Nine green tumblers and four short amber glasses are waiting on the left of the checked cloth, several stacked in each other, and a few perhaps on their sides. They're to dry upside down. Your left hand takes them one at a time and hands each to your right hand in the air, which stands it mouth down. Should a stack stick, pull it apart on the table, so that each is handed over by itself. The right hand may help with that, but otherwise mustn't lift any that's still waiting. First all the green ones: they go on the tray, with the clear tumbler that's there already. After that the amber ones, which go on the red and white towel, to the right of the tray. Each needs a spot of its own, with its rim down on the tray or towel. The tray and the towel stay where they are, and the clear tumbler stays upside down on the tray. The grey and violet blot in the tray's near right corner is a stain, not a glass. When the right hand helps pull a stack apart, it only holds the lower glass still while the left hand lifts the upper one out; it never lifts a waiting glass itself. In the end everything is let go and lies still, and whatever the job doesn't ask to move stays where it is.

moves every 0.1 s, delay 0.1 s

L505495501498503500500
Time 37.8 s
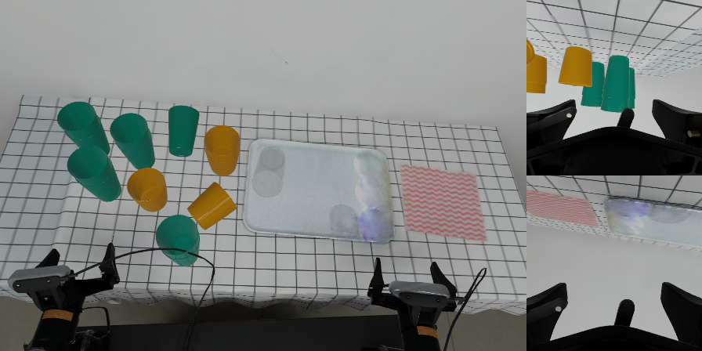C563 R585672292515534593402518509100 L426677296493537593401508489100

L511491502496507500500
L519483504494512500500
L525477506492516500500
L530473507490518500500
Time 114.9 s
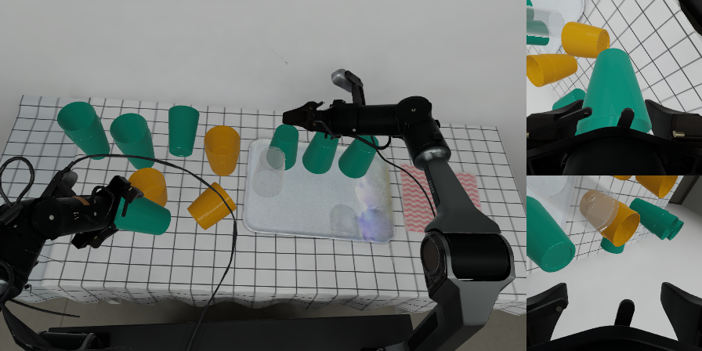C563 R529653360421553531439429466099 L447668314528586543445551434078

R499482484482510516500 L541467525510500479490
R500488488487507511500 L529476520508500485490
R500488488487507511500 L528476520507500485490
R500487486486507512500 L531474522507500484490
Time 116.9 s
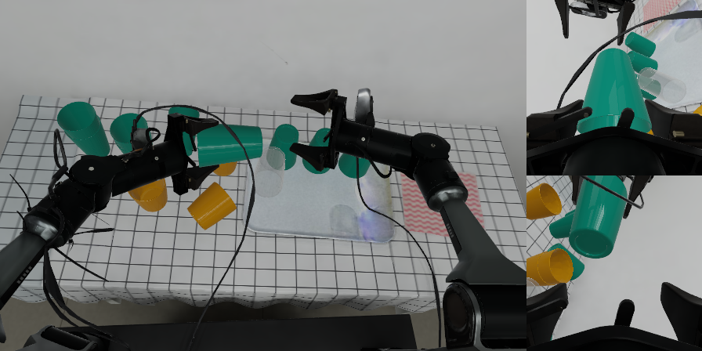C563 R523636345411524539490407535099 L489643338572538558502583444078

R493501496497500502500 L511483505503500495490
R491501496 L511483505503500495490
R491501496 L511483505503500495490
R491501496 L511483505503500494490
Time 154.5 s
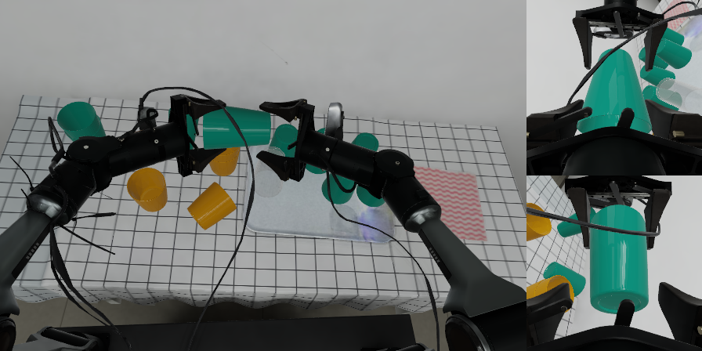C563 R508636340414524546499410544092 L492635342580526553502588453078

R494496505502502500460
R498495505502502500460
R500496504501502500460
R500500502501501499460
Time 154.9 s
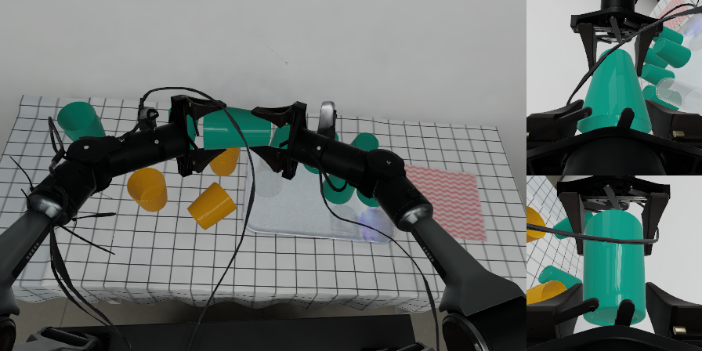C563 R505635341415522547500410543065 L492635342580527553501588453078

R500500502501501499460
R500500502501501499460
hold
R500500502
L500500500500499499523
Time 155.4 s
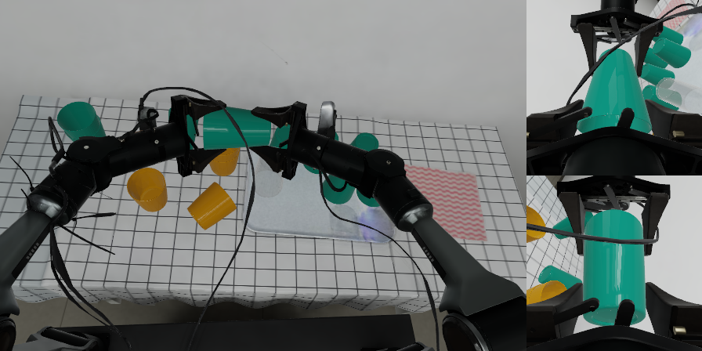C563 R505635341415522547500410543065 L492635342580527553501588453078

L500500500500499499523
L500500500500499499518
R501498500 L499504500
R501498499 L499507501
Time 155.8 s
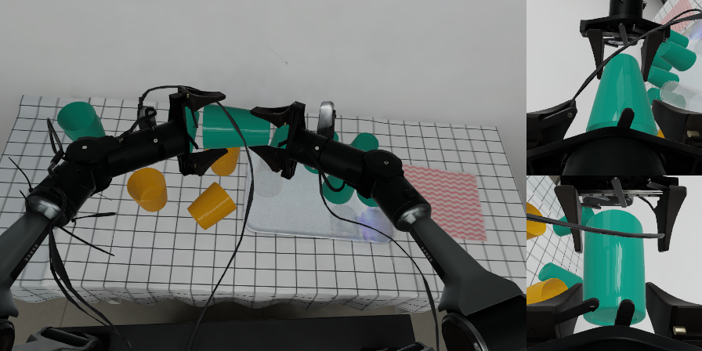C563 R505636342416523548500410543065 L492632342581524554505588453099

R501498499 L499508501500500503500
R501498499 L499508500500500503500
R512498501 L489508500500500503500
R523498502501500499490 L480508499500500503500
R527501500504498492490 L476509500500502508500
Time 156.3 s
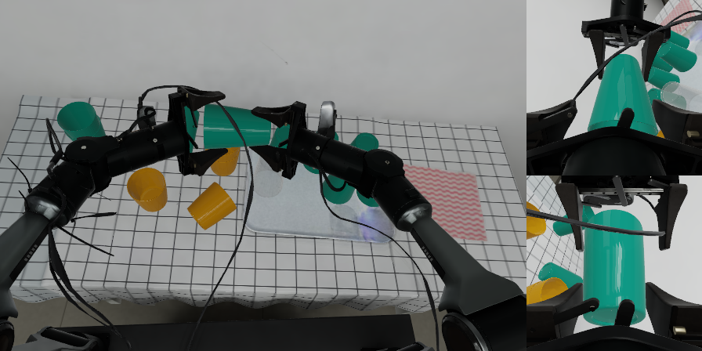C563 R507636343416523548500410543065 L491632342581523553506588453099

R527504498506497486490 L475512501501502513500
R526508494508496480490 L477515507503502518500
R525506493509495479490 L479516512504503521500
R525502492509495479490 L482521516503504523500
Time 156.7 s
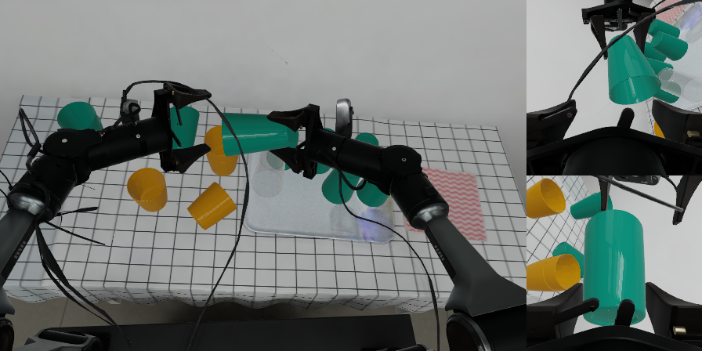C563 R515640342419535547483409538065 L485632343580530552495590457099

R525502492509495478490 L483528520501504524500
R525503492508496478490 L482534522500505525500
R526504494508497478490 L481536522499505525500
R527504495507497478490 L480537523499505525500
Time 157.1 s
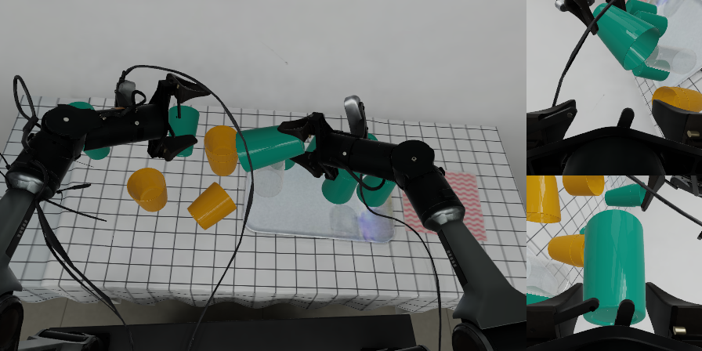C563 R523643339428553545455415527065 L481637349574547549468588464099

R528504497507497478490 L480537523499505524500
R528503498508497477490 L479537524499506524500
R528503500508498477490 L478538524499506524500
R528502501508498477490 L478538524500506524500
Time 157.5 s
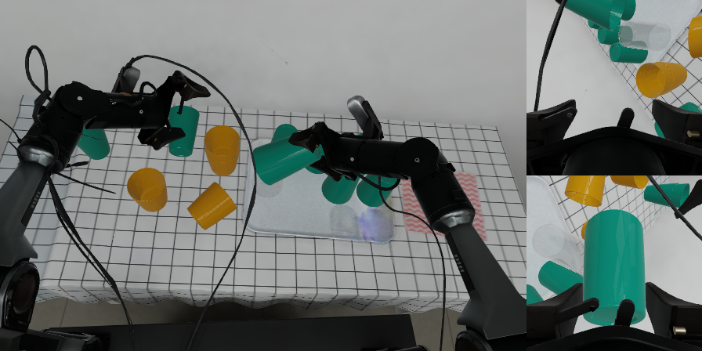C563 R532647338442567545432429518065 L476645356564562544446578469099

R527502501507497478490 L477538524500506524500
R524501502507496478490 L477537525500506524500
R522501502507496478490 L478537524500507524500
R518501505507496477490 L480537524500508525500
